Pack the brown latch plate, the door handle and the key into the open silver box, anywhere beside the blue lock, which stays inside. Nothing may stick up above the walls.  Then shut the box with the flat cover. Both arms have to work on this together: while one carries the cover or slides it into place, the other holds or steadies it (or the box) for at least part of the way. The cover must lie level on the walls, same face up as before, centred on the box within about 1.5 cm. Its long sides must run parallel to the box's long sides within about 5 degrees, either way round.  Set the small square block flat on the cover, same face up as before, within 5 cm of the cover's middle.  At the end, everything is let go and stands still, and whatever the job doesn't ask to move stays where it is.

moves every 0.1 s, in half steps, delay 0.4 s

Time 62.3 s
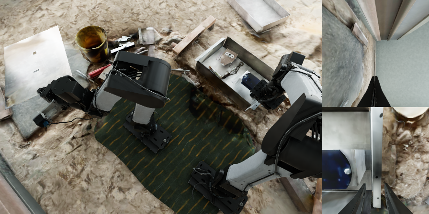C568 R600663325515598514567500426041 L393636323406515531487401510003

R500500500500500500460 L511426597522540516499
R499500498500500500482 L512426596522538516499
R499500498500500500484 L519428598521540514499
R499500498500500500484 L525430599522540513499
R500500500500500500484 L526432593521540512499
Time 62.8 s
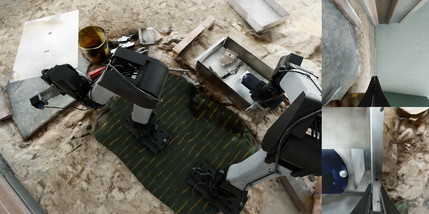C568 R600664325515598513567500426018 L395632340416513552491401510003

L531434594521540512499
L534436595521540512499
L536438591520540510499
L542438591522540509499
L546438588522542509499
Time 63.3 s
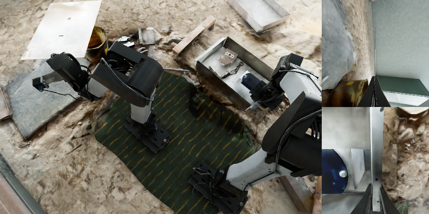C568 R600664325515598513567500426017 L400631357431512571493401510003

L548438587522540509499
L552442586520542507499
L556442583520542507499
L556442578522540506499
L562444576522540506499
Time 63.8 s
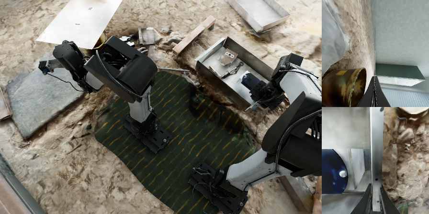C568 R600664325514598513567500426017 L409630374452512587495401510003

L567448575522542506499
L564448572521540504499
L567446569521542504499
L572448566521542504499
L573450563520540503499
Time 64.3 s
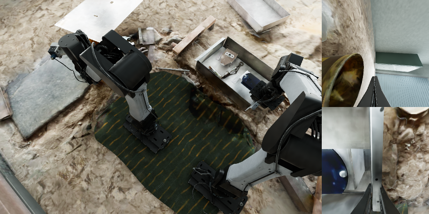C568 R600664325514598513567500426017 L420631387471511595496401510003

L579456561518542501499
L583460557517542500499
L581464554517542500499
L583466550516542498499
L585468546513542498499
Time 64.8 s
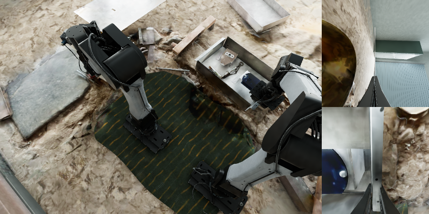C568 R600664325514598513567500426017 L433630399495509599499400509003

L581470541512540496499
L586472538512542496499
L589476535511542494499
L585480533508540494499
L589482528507542492499
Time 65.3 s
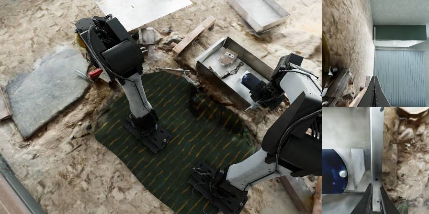C568 R600664325514598513567500426017 L449630408519507598501400507003

L592484526505542494499
L587488522505540494499
L590492517502540493499
L594496514501542492499
L587498512500540493499
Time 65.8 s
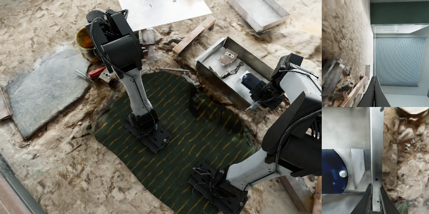C568 R600664325514598513567500426017 L467630415545504589503400503003

L589502508498540491499
L591506504497540492499
L585508503494538492499
L587512499494540492499
L588516496491540492499
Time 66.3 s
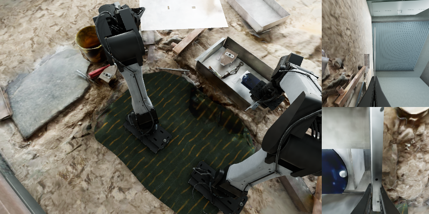C568 R600664325514598513567500426017 L483630417564502577503400500003

L581520494491538492499
L583524490487538492499
L585526486487540492499
L580526487485538494499
L584530484485538494499
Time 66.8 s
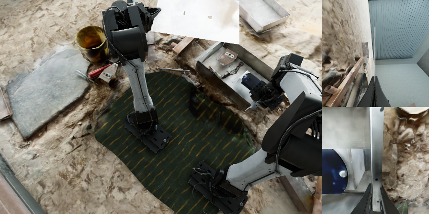C568 R600664325514598513567500426017 L502632417582500557503400496003

L581534481484536495499
L574536482481534494499
L552530489479524496499
L541528491478520497499
L536528495478516497499
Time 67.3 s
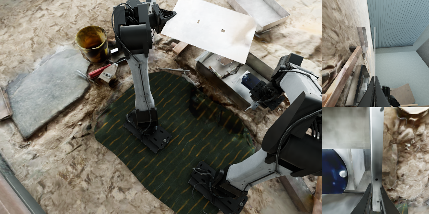C568 R600664325514598513567500426017 L517634414593499537502400492003

L534530499476516498499
L534536499475514497499
L530534497473512498499
L526534498473510498499
L521530502472508499499
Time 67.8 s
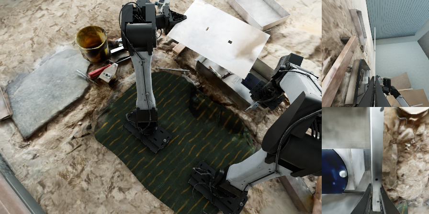C568 R600664325514598513567500426017 L528636411598499520501401489003

L521528504472506499499
L521532504472506499499
L520536503469506499499
L514536505469504499499
L509532506469500499499
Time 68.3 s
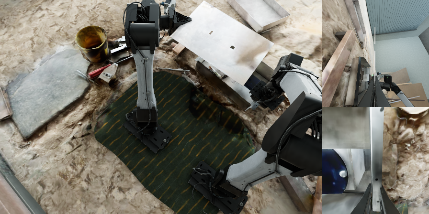C568 R600664325514598513567500426017 L533637409599499512501401488003

L505526506470500500499
L503524508472498499499
L503524508472498499499
L505524506472498499499
L503524508472498499499
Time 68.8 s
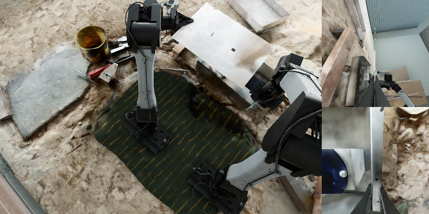C568 R600664325514598513567500426017 L534638409600499509500401488003

L503522508476498498499
L502514506482498499499
L501506504490498500499
hold
L500494500
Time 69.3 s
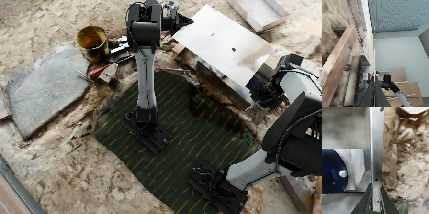C568 R600664325514598513567500426017 L535640409600500509500400497003

L500492497507502500499
L502490496508502501499
L502490496508502501499
L500492497507502500499
L500490497
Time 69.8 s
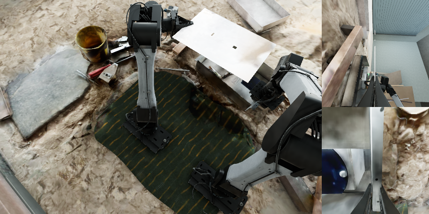C568 R600664325514598513567500426017 L535642410599500511500400505003

L499490498
L499492498
L499496498
hold
hold
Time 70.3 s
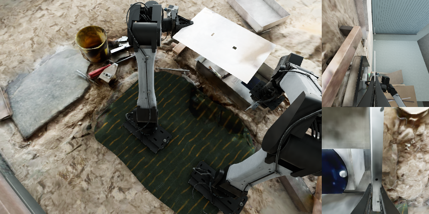C568 R600664325514598513567500426017 L535642410599500510500400501003

hold
hold
hold
hold
R500500500500500500524
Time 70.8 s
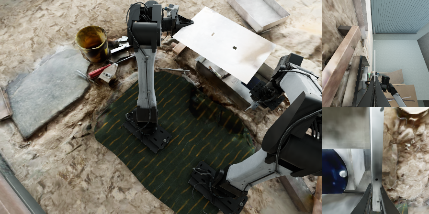C568 R600664325514598513567500426017 L535641410600500510500400501003

R500500500500500500524
R500498500500500500519
R501496504
R501494504
R501494504
R501464504
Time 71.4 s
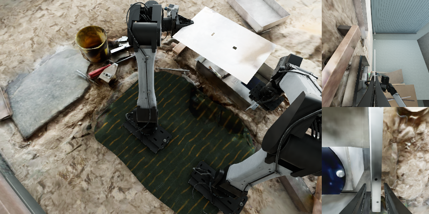C568 R600665324514598512567499426039 L535641410600500510500400501003

R501436504
R502416506
R507406492
R508400474
R504410469
R520432450
R532458433
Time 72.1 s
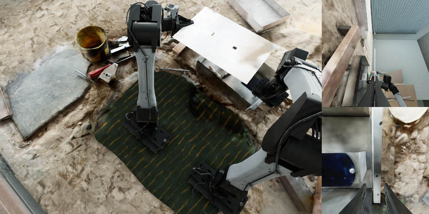C568 R601657326515598513567499426040 L535641410600500510500400501003

R535474426
R535486423 L523506480500504500499
R530492427501492502500 L544510462501508502499
R529494435504490502500 L555512451501510502499
R533498437506490501512 L565510441502512503499
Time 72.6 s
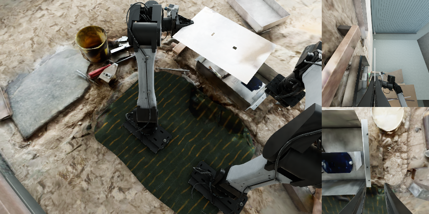C568 R608647317516598512565498424040 L535641410600500510500400501003

R536502438507488500512 L565502441504510502499
R533506445508488497506 L557500447507508502499
R536510448509486496512 L556504448507508502499
R538512451512486493512 L557508447507508502499
R539512455512486493507 L553508447506508501499
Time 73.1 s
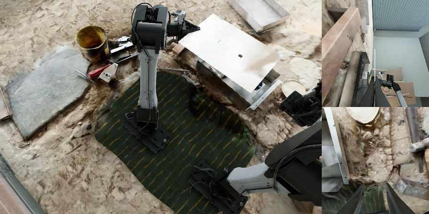C568 R615649303514599509565498424048 L544644403600501503501400503003

R542512453511486492512 L535502461506506501499
R543512457513484490512 L516496478507502500499
R540512460511486492507 L501490492509500498499
R528506477510486493500 L495488496509498498499
R522506486511486494512 L495492494510500500499
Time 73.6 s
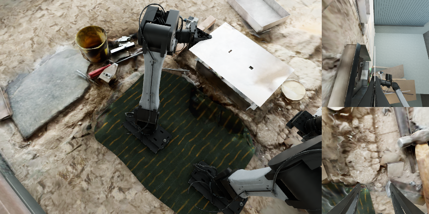C568 R624655288513599510566499425068 L557647392600503497503400503003

R519510488509488496512 L495496494511500502499
R516514485509490498507 L495500494512502503499
R515514486507492500500 L496506495510502503499
R511512492507492500500 L496508495507502502499
R508510494506492501500 L496506495505502504499
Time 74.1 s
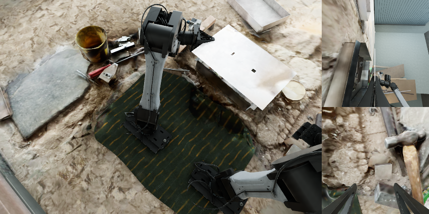C568 R630658280517598513569498427082 L558647391600503497503400501003

R506510495506494501500 L496504495
R506510495506494501500 L496502495
R506510495507494500500 L498500494506504501499
R505508496507494500500 L498496494506504501499
R500506500506496501500 L497494492507504500499
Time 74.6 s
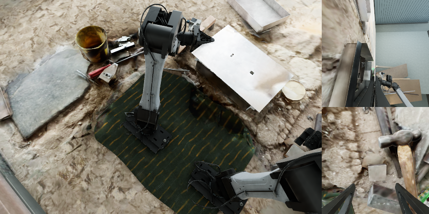C568 R633660276517597514570498429086 L558649391600506498506400498003

R499504506506496501500 L497494492507504500499
R498504507507496502500 L498494494506504498499
R496504508507496502500 L498496494504504499499
R495504506505496504500 L498496494504504499499
R496502505 L498496494504504499499
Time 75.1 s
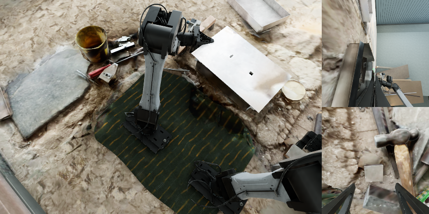C568 R634661274518597515571498429086 L558649391600507499507400497003

R497502502 L498498494504504499499
L498500494
L498500494
L498500494
L498500494
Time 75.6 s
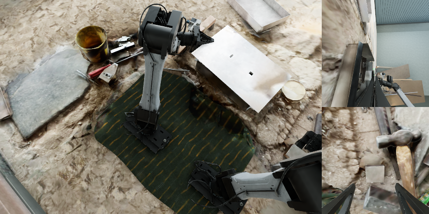C568 R634661275517597517572500431086 L558648391600507499507400495003

L499502496
L499502496
L502502496
L502502496
L502502496
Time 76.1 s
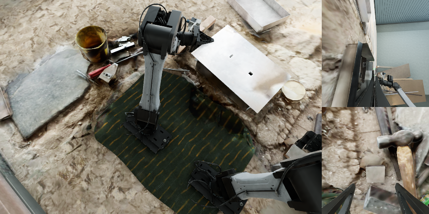C568 R634661275516597518572500431086 L557648391600507498507400494003

hold
hold
hold
hold
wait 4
R500524500 L500502503497498500515
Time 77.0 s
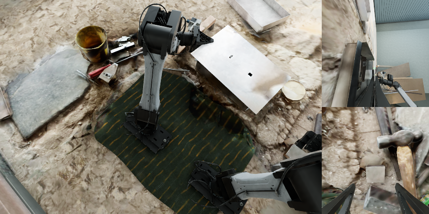C568 R634661275516597518572500431086 L557648391600506497506400493003

R500548500 L500502503497498500515
R497570500500498500500 L500502503500498500527
R504574502 L499502506506498501516
R512558503502498493500 L499502506507498500524
R519540506503498490500 L499502506507498500517
R520518507503498488500 L501502504507498500525
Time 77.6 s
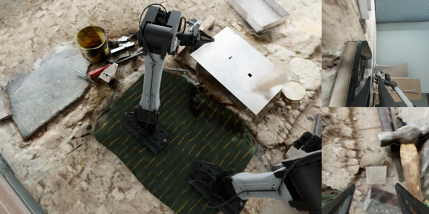C568 R633666274514597517572502431086 L557648390600506496506400498020

R518506507503498490500 L501504504506498501517
R514500505502498493500 L500504507506496501508
R511498504 L499506506
R507500502 L501506504
R507500502 L501508504
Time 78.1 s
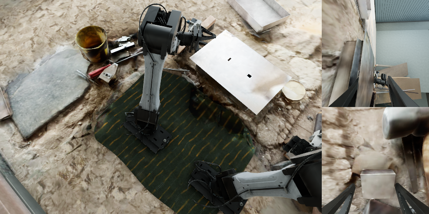C568 R632676274514598517572502431086 L557648390600506495506400497060

R505500504 L501508504
L499506506
L476506508498498504500
L454506509501500504500
R498500501500500500460 L435502514502500506500
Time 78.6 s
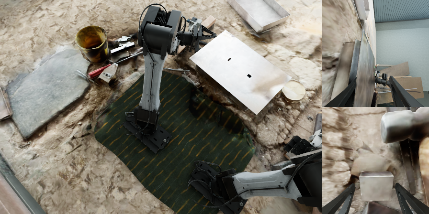C568 R633676275516597518573501432086 L557647390600506496505400494064

R498500501500500500460 L427496513502502506500
R498500501500500500460 L436472505496498505500
R498500501500500500460 L447456493488494504500
R498500501500500500460 L454444482480486503500
R498500501500500500460 L456438485475482504500
